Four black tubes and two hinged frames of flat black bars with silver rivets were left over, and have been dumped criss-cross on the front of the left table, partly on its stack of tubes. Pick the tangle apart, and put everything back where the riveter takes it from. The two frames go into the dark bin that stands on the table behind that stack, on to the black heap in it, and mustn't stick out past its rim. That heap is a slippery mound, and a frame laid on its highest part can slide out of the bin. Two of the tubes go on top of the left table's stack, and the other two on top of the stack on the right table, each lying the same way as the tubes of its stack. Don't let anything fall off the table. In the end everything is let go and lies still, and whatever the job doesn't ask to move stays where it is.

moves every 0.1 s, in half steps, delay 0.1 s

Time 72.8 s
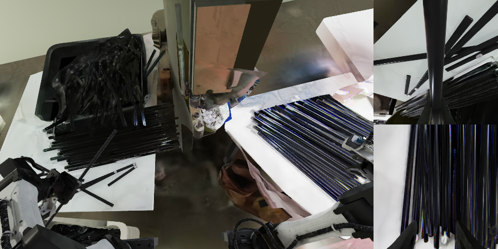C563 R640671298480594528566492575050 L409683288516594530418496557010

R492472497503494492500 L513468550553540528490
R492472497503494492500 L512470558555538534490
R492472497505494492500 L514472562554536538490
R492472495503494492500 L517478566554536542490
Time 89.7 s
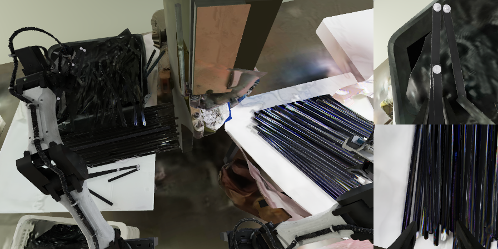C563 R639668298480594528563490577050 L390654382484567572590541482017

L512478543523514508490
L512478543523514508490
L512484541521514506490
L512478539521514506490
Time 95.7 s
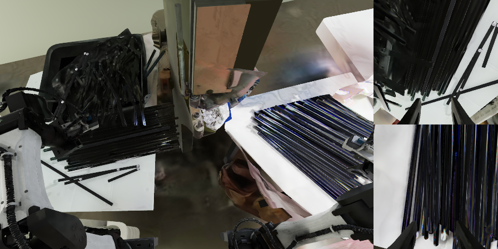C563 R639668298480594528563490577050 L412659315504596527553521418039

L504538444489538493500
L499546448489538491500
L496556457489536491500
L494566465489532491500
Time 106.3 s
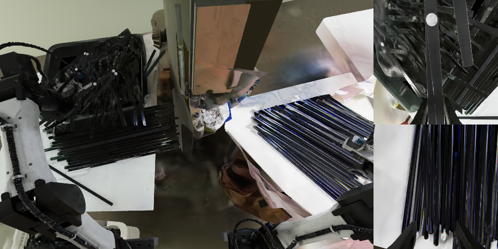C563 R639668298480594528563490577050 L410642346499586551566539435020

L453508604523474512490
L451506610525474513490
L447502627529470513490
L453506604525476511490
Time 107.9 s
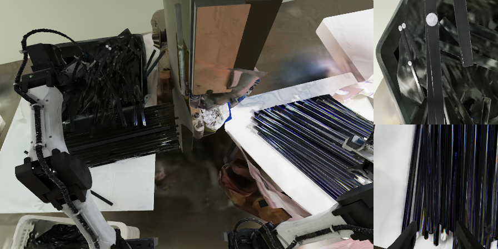C563 R639668298480594528563490577050 L404651373487576564576549457020

L468536537511492511490
L468526539513492511490
L470526535511492511490
L470518533511492511490
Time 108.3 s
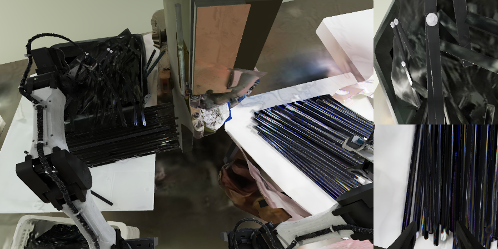C563 R639668298480594528563490577050 L404655373487576563576548457020

L470516533511492511490
L471518531509492511490
L471518531509492511490
L475516530509494509490
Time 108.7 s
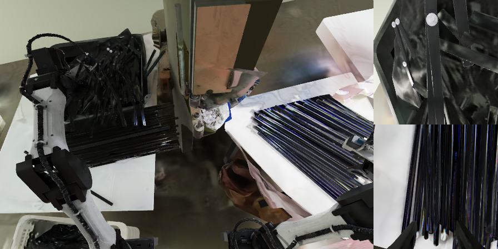C563 R639668298480594528563490577050 L403655374486576564576549458020

L477516530509494509490
L477516528509494509490
L477516528507494509490
L479514528507494507490
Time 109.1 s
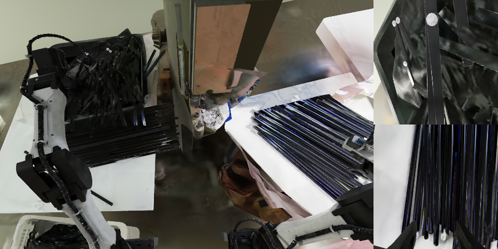C563 R639668298480594528563490577050 L403655374485575564576550459020

L479512528509494507490
L479510528509496507490
L479508528509496509490
L479508528509496509490
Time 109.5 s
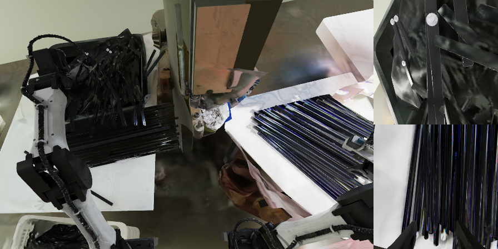C563 R639668298480594528563490577050 L403656374485576564576550459020

L479508528509496509490
L479508528509496509490
L479508528509496509490
L481506524509496507490
L486502521508498505490
L490496515508498505490
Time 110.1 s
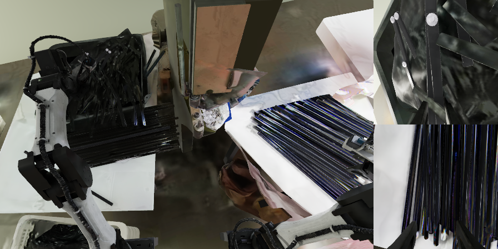C563 R639668298480594528563490577050 L401658376483575564576552460020

L493492511508500503490
L493492511506500503490
L495494510
L495494508
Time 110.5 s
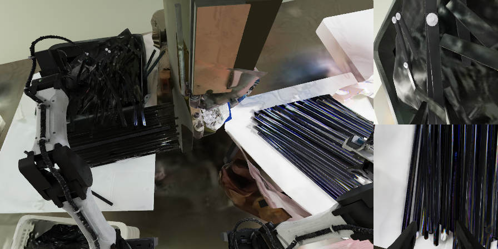C563 R639668298480594528563490577050 L401658376482574565576552461020

L495492508
L495492508
L495492508
L495492508
L495492508
L495492508
L495494508
L497494506
L498496504
L498496502
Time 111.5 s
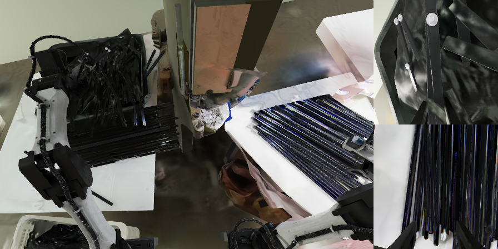C563 R639668298480594528563490577050 L401658377482573565575553462020

L498496502
L498496502
hold
L498496502
L498496502
L498496502
L498494502
L498496502502500502521
L498496502502500502521
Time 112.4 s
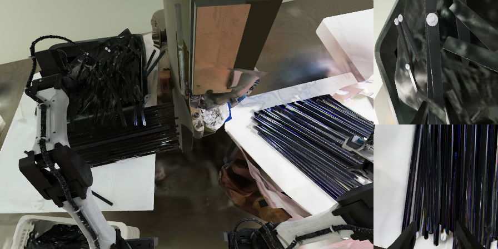C563 R639668298480594528563490577050 L400658377482573566575553462021

L498496500502500502518
hold
L500500496
L501502494
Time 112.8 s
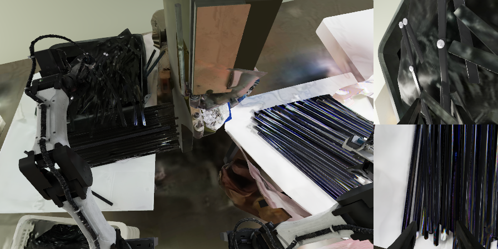C563 R639668298480594528563490577050 L400657378481572567575555463039

L503474486
L504446478
L497438451495490491500
L487442426492482481500
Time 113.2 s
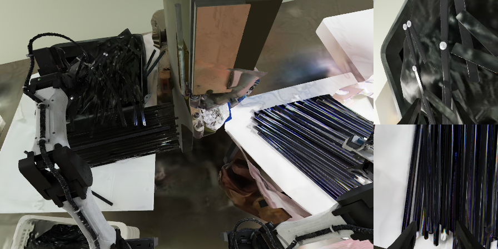C563 R639668298480594528563490577050 L400653378481571568575555463039

L488466418486480478500
L482460402489474473500
L479454391491468469500
L487456406495474473500
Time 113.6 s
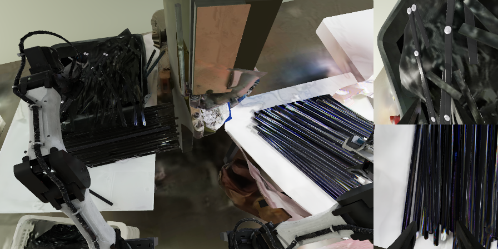C563 R639668298480594528563490577050 L397652371480576562582547468039

L492464403493472471495
L494478399489470467500
L501488412489478469500
L498486405489474467500
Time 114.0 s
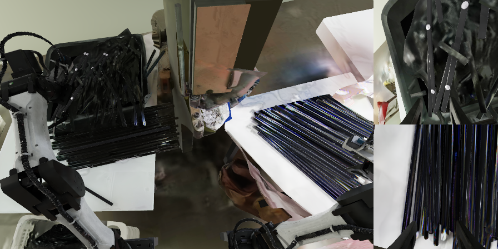C563 R639668298480594528563490577050 L393649360479579557590538480035

L498486397490470465500
L507484412491476471500
L504482404491472471500
L502482400491468469500
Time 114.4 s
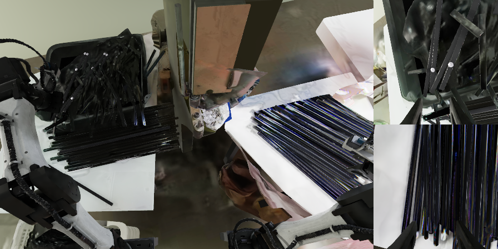C563 R639668298480594528563490577050 L389650351480583551596528491035

L500490385488460465500
L498492379488456463500
L506498380486454464500
L514504385486456464500
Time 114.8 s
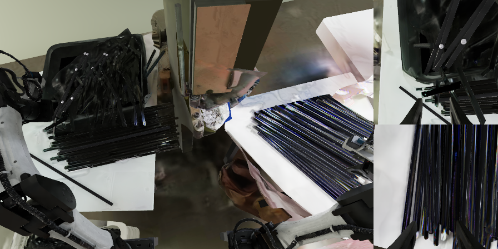C563 R639668298480594528563490577050 L384651338481588544598516511035

L519510389485454466500
L521514392485452466500
L523520394485450468500
L525522396485450472500
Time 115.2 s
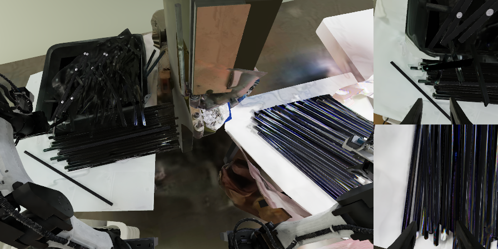C563 R639668298480594528563490577050 L383655325484593534595504532035

L528526398485448474500
L528528400484448478500
L526532404484446480500
L524536406484446484500
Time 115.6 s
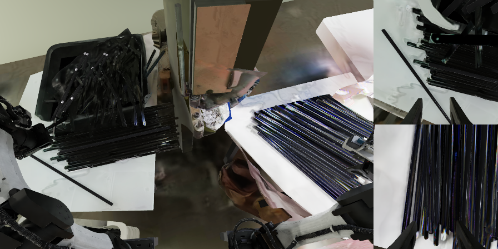C563 R639668298480594528563490577050 L385662314489596524585497553035

L523540412483444488500
L524544418485444490500
L522548426487446493500
L519546434488450497500
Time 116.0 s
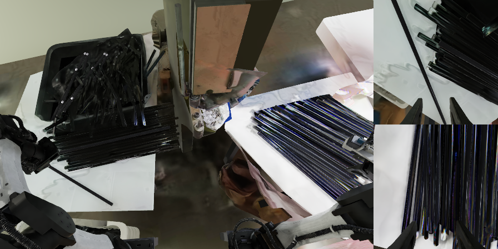C563 R639668298480594528563490577050 L389673304492599513569496573035

L512534445490460499500
L506524456492468501500
L504518464496476502500
L505516466496480502500
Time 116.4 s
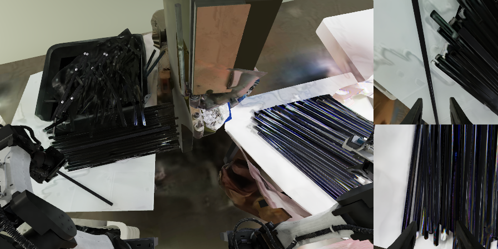C563 R639668298480594528563490577050 L391681299493599507555498583035

L507514467494484499500
L505508468494486501500
L505502470494490501500
L507504469494492499500
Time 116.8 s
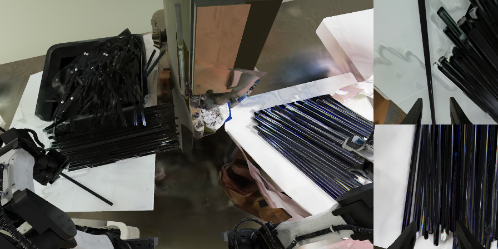C563 R639668298480594528563490577050 L390685298491599507550498586035

L509506469494494497500
L509510469492494497500
L509512469492494497500
L509510471492494497500
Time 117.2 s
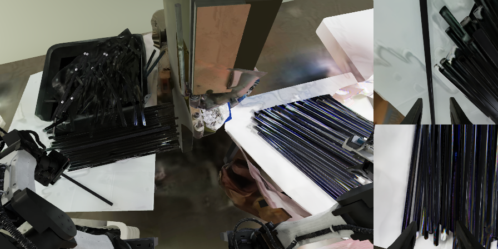C563 R639668298480594528563490577050 L390687298491599507549498587035

L509506469492494497500
L511504469492494497500
L511502469490496495500
L511500467490496495500
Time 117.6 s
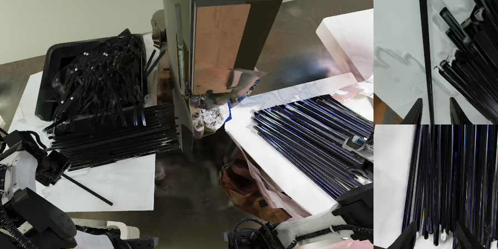C563 R639668298480594528563490577050 L390688298490599508549498587035

L511498469490496495500
L511500467490496495500
L511500469490496495500
L511498469490496495500
L511500469490496495500
L511500469490496495500
L511500467490496495500
L511500467490496495500
L511500469490496495500
L512522465490496495500
L514546463490494495500
L514564463490494495500
L509568469490494495500
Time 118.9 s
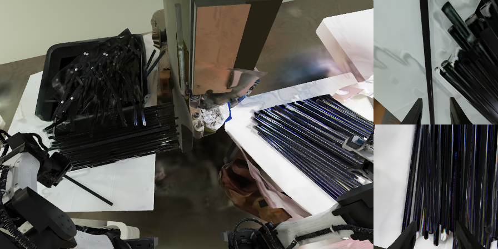C563 R639668298480594528563490577050 L390691297490599508548498587035

L502558476492496497500
L500546478492496497500
L500534476492496497500
L503530474492496497500
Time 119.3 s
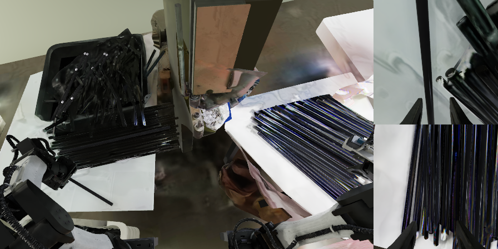C563 R639668298480594528563490577050 L390700297490599507548498588035

L507530473492496495500
L507530475492496495500
L506530477492496495500
L506536477492496495500
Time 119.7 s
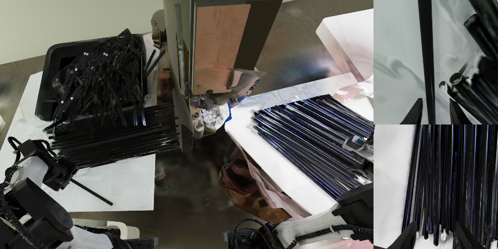C563 R639668298480594528563490577050 L390702296490599507548499588035

L506534477492496495465
L506534479492498495465
L514504479495498491487
L518476480495498491490
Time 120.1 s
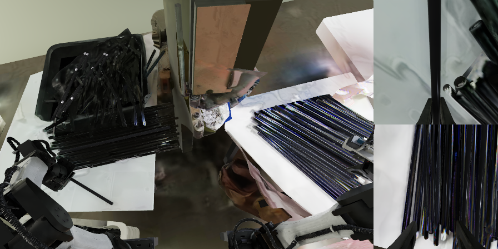C563 R639668298480594528563490577050 L389702296488599506547500588010

L520432480497496492490
L522388482499494492490
L539366494511482495490
L562366502521472496490
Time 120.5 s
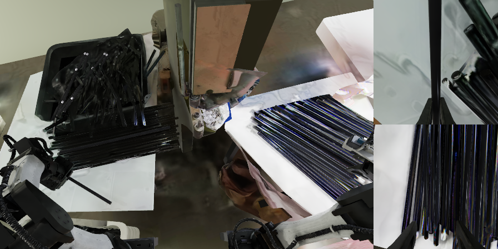C563 R639668298480594528563490577050 L388695297487599507545500589010

L586402501523464492490
L600436506525462489490
L602466506526460485490
L598480506528456483490
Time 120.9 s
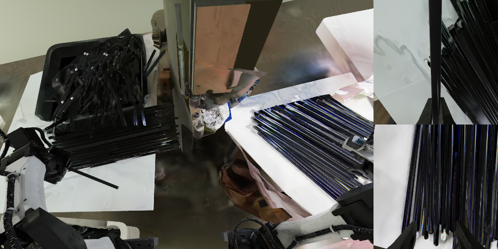C563 R639668298480594528563490577050 L397680301483597519533487594010

L588478521534456485490
L583474535537454488490
L580476542539456488490
L578482546539456488490
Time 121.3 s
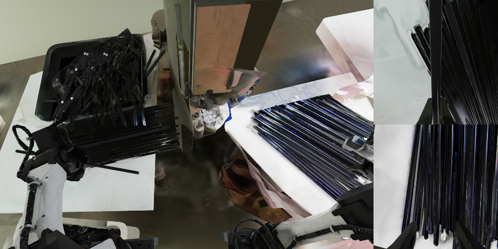C563 R639668298480594528563490577050 L411679305483594530515472595010

L551486529529462491490
L545486531529464493490
L543486537531462495490
L541486532526466497490
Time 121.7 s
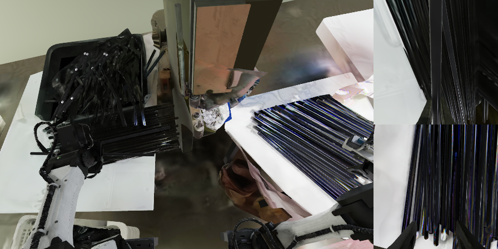C563 R639668298480594528563490577050 L423679313484590541499458591010

L542490542526468497490
L533492552526468497490
L529500549522472496490
L520520544512478497490
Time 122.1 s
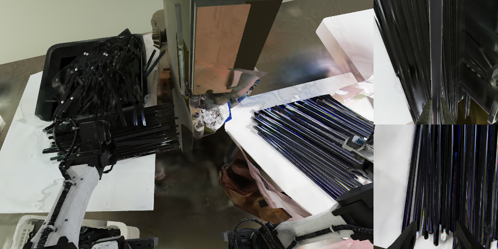C563 R639668298480594528563490577050 L432678322482584551489447584010

L504526539508480501490
L497522532506484503490
L496516524506490503490
L492510517508492505490
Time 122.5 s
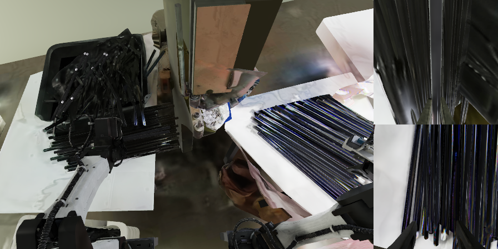C563 R639668298480594528563490577050 L435684328481584552482445582010

L493510513506494505490
L493514507504496504490
L494514497500496504490
L493516493500496504490
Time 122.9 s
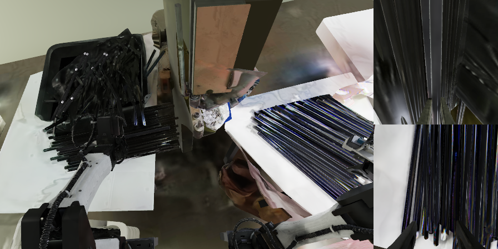C563 R639668298480594528563490577050 L435686331480582554481442579010

L493518491498496504490
L493522489495496506490
L493524489495496506490
L493520487495496506490
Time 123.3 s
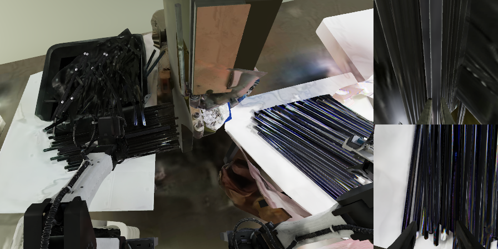C563 R639668298480594528563490577050 L435688332480581555480441579010

L496516483496498504490
L496512481496498504490
L496512481494498503490
L496510479494498503490
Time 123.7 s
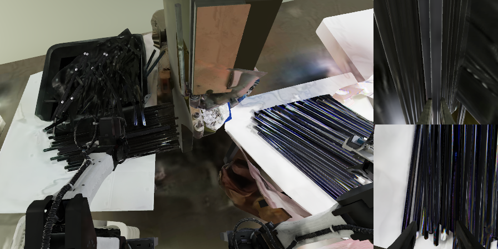C563 R639668298480594528563490577050 L435689333479580556480440578010

L496510479494498503490
L496510479494498503490
L496510479494498503490
L496510479492498503490
L496510479492498503490
L496510479494498503490
L496510479494498503490
L496510481494498503490
L496508481492498501490
L496508481492498501490
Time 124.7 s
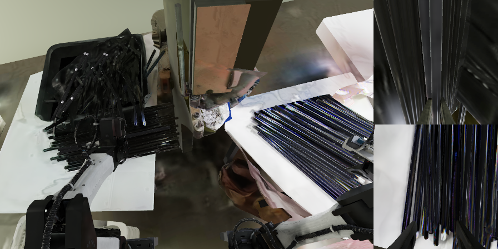C563 R639668298480594528563490577050 L435689333479580556481440578010

L496508481492498501490
L496508481492498501490
L496508481492498501490
L496508481492498501490
L496508481492498501490
L496508481494498501490
L498506484494498501490
L499506486
L499504488
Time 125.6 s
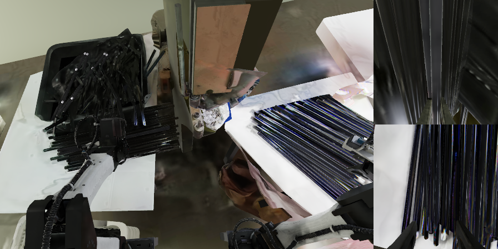C563 R639668298480594528563490577050 L434689332478581555481441579010

L499504490
L501504490
L501504490
L501504490
L501504490
L501504490
L501504490
L501502492
L501502494
L500500496
L500500496
L500500496
L500500496
L500500496
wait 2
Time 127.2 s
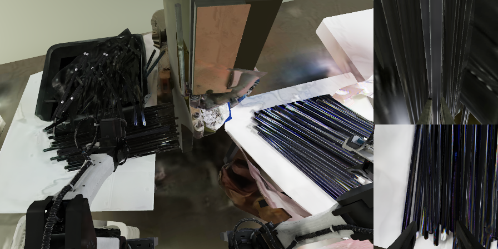C563 R639668298480594528563490577050 L434690331477581554481442579010

hold
hold
hold
L503502494
L505504488
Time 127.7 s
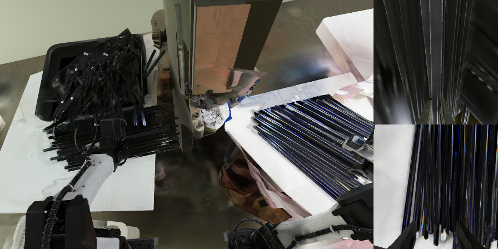C563 R639668298480594528563490577050 L434690331477581554481442579010

L505504486
L505510488
L505514492
L504514496
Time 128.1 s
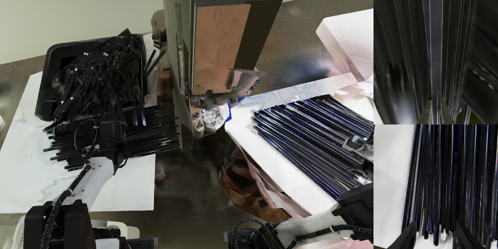C563 R639668298480594528563490577050 L434690329477581554481442579010

L504512498
L504512498
L504512498
L506512499
L506510499
L506510499
L504510500
L504510500
L506510501
L506510501
L506510501
L504510500
L504488500504500498490
L502466502510500499490
